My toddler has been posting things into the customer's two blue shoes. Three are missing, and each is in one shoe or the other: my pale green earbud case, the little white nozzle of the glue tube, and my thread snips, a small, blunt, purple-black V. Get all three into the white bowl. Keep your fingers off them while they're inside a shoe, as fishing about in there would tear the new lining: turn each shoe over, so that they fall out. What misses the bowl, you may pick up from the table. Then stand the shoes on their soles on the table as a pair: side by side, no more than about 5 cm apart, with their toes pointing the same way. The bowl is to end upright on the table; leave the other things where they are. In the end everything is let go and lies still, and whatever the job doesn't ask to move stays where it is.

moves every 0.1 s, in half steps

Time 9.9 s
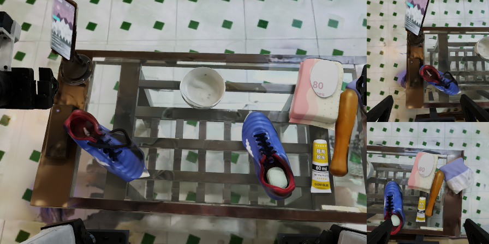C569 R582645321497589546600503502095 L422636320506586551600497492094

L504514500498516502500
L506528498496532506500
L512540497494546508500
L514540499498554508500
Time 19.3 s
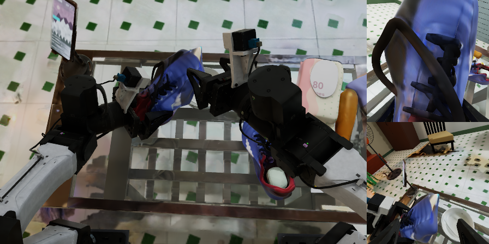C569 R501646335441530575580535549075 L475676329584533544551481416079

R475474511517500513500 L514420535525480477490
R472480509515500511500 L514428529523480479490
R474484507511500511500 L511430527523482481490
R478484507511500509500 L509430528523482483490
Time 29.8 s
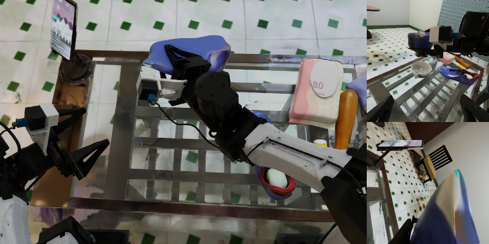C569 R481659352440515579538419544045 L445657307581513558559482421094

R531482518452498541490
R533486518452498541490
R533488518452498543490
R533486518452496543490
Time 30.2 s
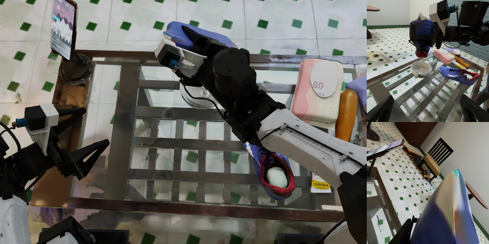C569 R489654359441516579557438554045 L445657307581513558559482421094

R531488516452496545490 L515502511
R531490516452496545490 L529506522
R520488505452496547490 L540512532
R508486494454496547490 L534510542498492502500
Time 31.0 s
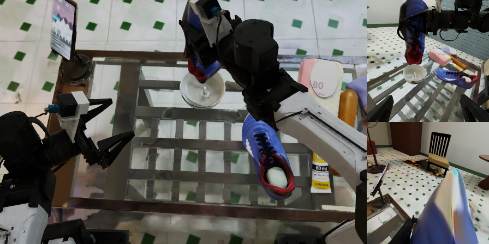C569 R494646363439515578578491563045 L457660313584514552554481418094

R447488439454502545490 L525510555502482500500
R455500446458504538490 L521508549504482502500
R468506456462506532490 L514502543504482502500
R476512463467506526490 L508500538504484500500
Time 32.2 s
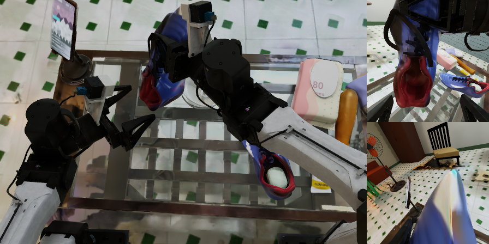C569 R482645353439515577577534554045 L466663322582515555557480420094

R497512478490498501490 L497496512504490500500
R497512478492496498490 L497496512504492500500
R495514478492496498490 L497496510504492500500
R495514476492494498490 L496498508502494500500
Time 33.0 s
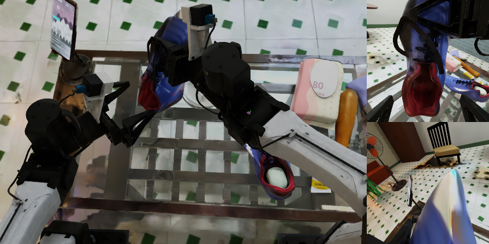C569 R482645351438517577576536553045 L465662323580514558560481422094

R500512498 L500506498
L500504498
hold
R498496500
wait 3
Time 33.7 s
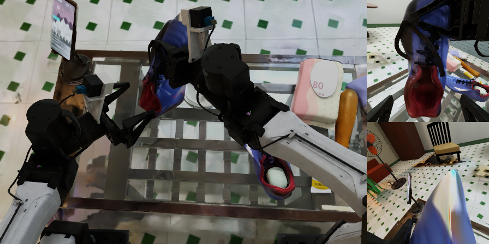C569 R482646351438519576576536553045 L465663323580514558560481422094

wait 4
L525502517502500498500
L548502535504500496500
L544498536506498498500
L539488548510492497500
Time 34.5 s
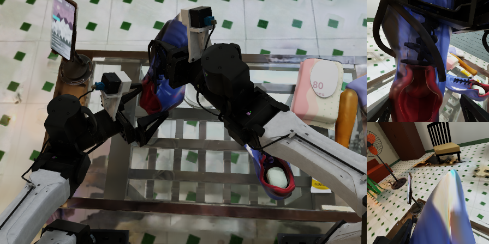C569 R482646351438518576576536554045 L472668325582517554557477421094

L539470556516490495500
L545464564518490495500
L545468562514490495500
L525464547514490495500
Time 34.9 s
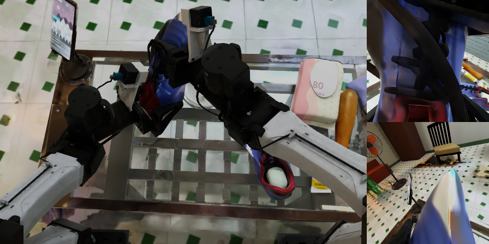C569 R482646351438518576576536554045 L480669332582517555557479421094

L508460534514490495500
L497464524512492495500
L497468518510492495500
L499470518510494497460
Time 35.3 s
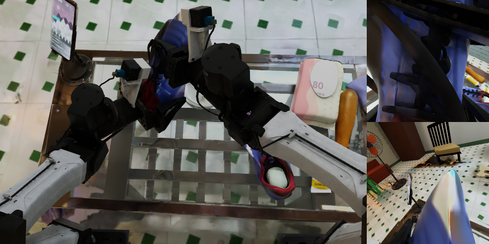C569 R482646351438518576576536554045 L481668333581515557559480422085

L499472516510494497460
L503474510508500498460
R500504502 L502476508508500498460
R500504502 L502476508508500498460
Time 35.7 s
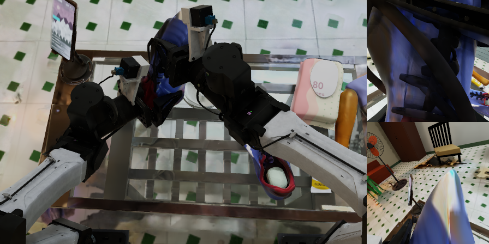C569 R482645351438516576576536554045 L480667334580514558560481422075

R498508500 L502480506506500496490
R498510500496500498530 L502482504506500496490
R498510498496500498530 L502484502
R498512498496500498526 L502484502
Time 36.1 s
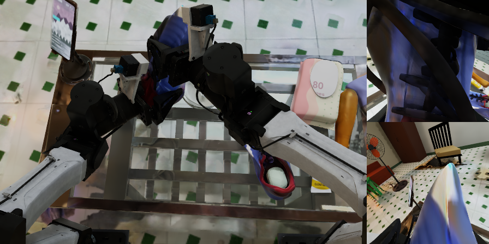C569 R481644351437515576575536555073 L481666335580513559560480422075

R500514500496500496500 L500490500
R500514500496500496500 L500496498
R502514502496500496500
R521510479496500496500
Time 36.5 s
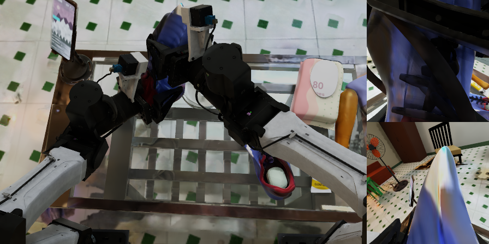C569 R481644351437515576575537555073 L481665335580511559560481422075

R538504456496500496500 L500504498
R557498435 L500504498
R545496443 L500506498
R545498443 L491514490492496506490
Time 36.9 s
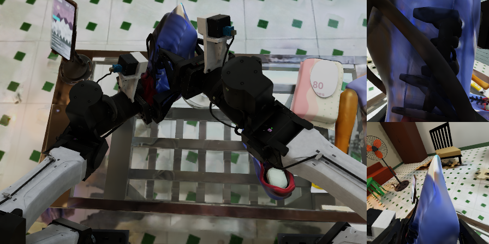C569 R488639342437513576574537556073 L481665335580511559560481422075

R545514443494502494500 L483522483485492513490
R556524433491502490500 L477530475477488517490
R545520449494502492500 L479528479479488515490
R529520472496502494500 L473542475471484520490
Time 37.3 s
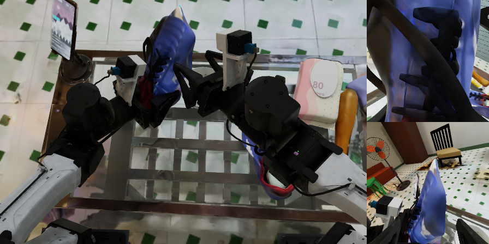C569 R495636333436512576574537556073 L479665332577518561564480426075

R512532491494502492500 L464556472463480524490
R504544500491502490500 L458560464457476528490
R504540500491502490500 L454558460456474530490
R504536500494502492500 L452558461454474533490
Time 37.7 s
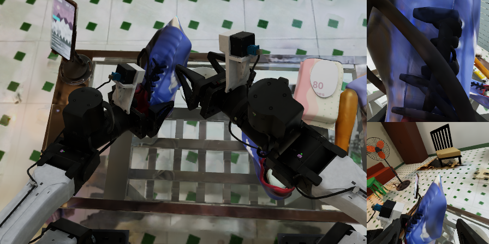C569 R496637332436514576574537556073 L474670327568536564573476436075

R504534500494502492500 L448562459452472533490
R502528500494502494500 L445566455450472533490
R502518500 L445566451450472533490
R500510500 L443562449450470533490
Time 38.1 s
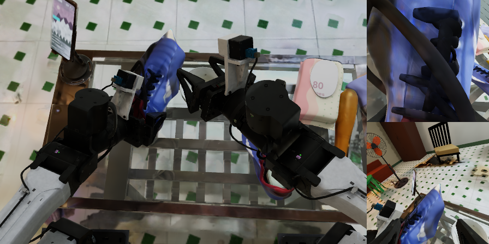C569 R496641332437517576576536554073 L469676322554558561583476449075

R500506502 L441558447450470533490
L441554447452470531490
L439556445452470533490
L439560443450470533490
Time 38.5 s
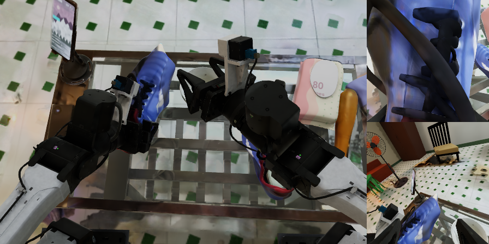C569 R496641332438518576576536554073 L464681317539575553591478464075

L439562439448470535490
L437560437448468535490
L437556437450470535490
L437556437452470535490
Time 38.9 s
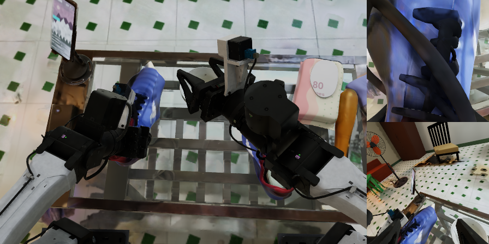C569 R496641332438518576576536554073 L459688312524589540596484479075

L437558437452472535490
L443564441460476530490
L449564449465480526490
L455558454473484523490
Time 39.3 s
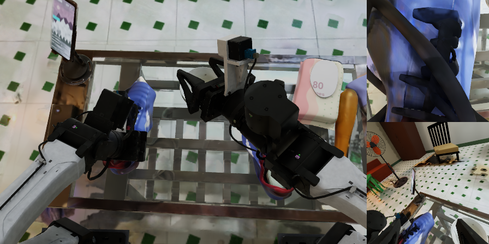C569 R496642332438518576576536554073 L456694309513595528599490489075

L460548456477486519490
L464544460481490517490
L468540466485492515490
L470542468485494515490
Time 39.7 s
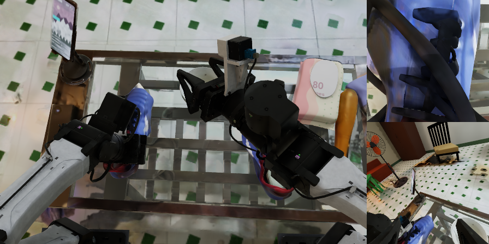C569 R496642332438518576576536554073 L455699308510596525599492492075

L470542468485494515490
L470538468487494515490
L470536468487494515490
L468536468487494515490
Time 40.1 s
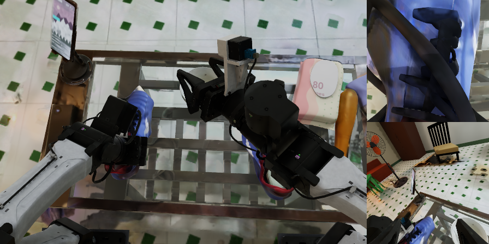C569 R496642332438518576576536554073 L455702308510596525599492492075

L470536468485494515490
L470530466485494515490
L470524466485494515490
L468520466487494515490
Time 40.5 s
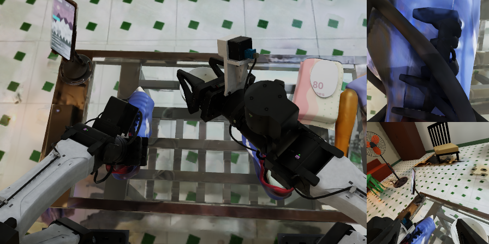C569 R496642332438518576576536554073 L455704308510596525599492492075

L468520464485494515490
L468520464485494515490
L468520464485494515490
L470518464485496515490
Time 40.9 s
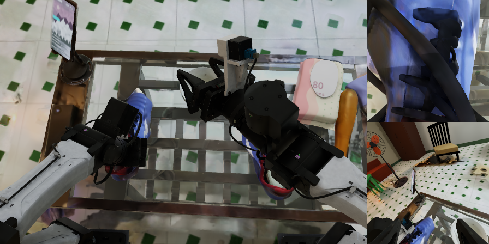C569 R496642332438518576576536554073 L454705307507597524600494494075

L476514469487498511490
L485508477490498509490
L491504486494500504490
L496502492
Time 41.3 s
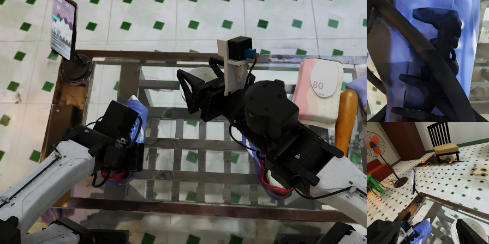C569 R496642332438518576576536554073 L451706304503598520600498495075

hold
hold
hold
hold
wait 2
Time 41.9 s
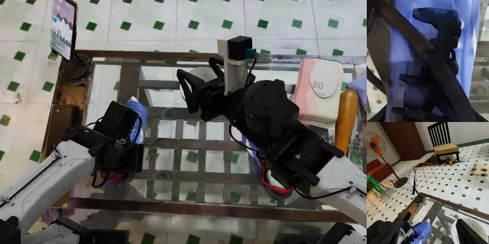C569 R496641332438518576576536554073 L451706304503598519600498495075

L502500502500500500520
L502500502500500500520
L502500502500500500518
hold
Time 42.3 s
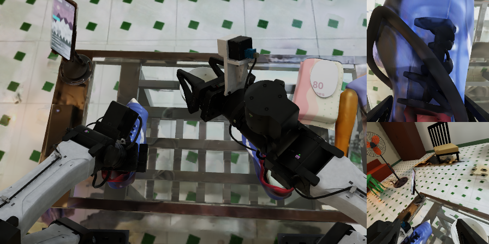C569 R496641332438518576576536554073 L451706304503598520600498495093

hold
hold
R512514491494500492521 L500470498
R525528483485500487521 L500440500
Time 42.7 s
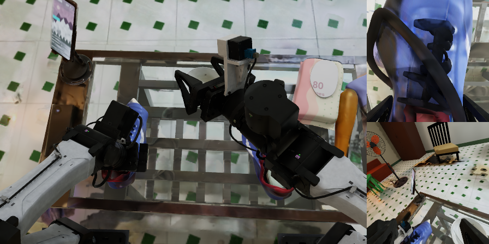C569 R496642332438519576576536553088 L452704304503598520600498495093

R537542474477502481512 L502412500
R535534474481502483500 L498428494
R539536472477502481500 L501432488498502498500
R544546470475500477500 L503434486496504498500
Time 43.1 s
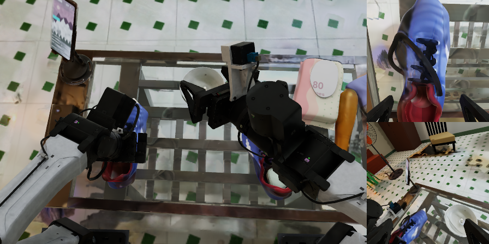C569 R501648329441533574580534549094 L453691306504597522600497494093

R548552467473500475500 L510426491500504496500
R552558461469500474500 L528424504507508490500
R552562457466500472500 L539430510511510485500
R548558459469500474500 L543442512509510485500
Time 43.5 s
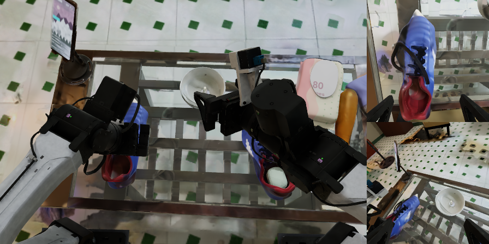C569 R507654325446547570584532544094 L457681309509596528599494490093

R552560457469500474500 L551446521515512481500
R552560455468500472500 L560448529517514477500
R552558455468500472500 L564450533521514475500
R554556455468498472500 L572446542525516473500
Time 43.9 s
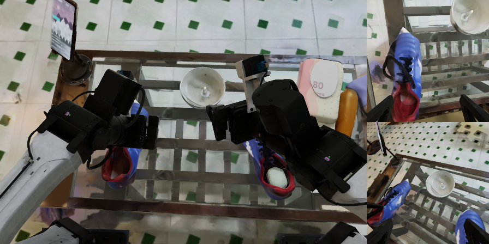C569 R514662321453563562588528538094 L464675313518592535598487484093

R556558455468498472500 L577442548527516473500
R556558455468498472500 L577442550527516473500
R553560451466496472500 L579440552529518472500
R553560451466496470500 L581440552530520470500
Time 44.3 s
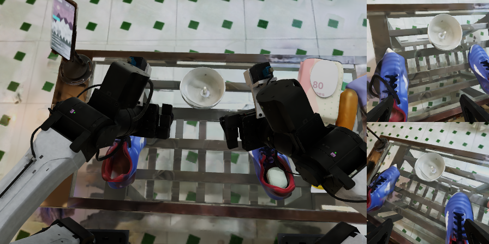C569 R521668316462575554592523533094 L473668319530585544595479476093

R552562453466496470500 L579438552530520470500
R553564451464496470500 L583434554530520470500
R555564451464496470500 L585430555532520470500
R555560451466496470500 L583428554532520470500
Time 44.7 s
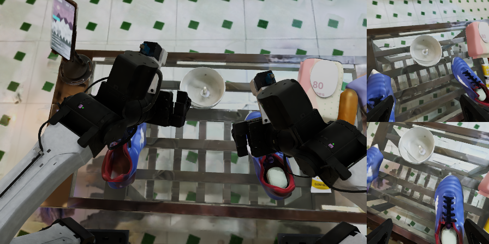C569 R528676312472586542594516530094 L483663325542575551590472466093

R553560449466496470500 L583426554534520470500
R555560449464496470500 L585422553534522468500
R555560449466496470500 L583422552534522470500
R555568449466496472500 L585420551536522468500
